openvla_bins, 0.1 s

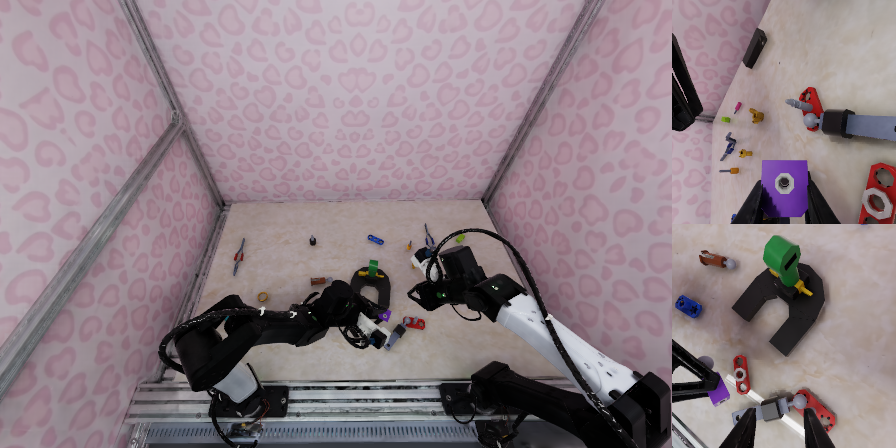R 221 191 775, -45 24 86, 84 -20 50, 31. L 127 256 796, 88 13 47, -26 93 24, 27. Camera 872, -1 -66 -75

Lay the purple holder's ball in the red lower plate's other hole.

127 129 125 134 121 118 85 131 123 128 139 134 132 0
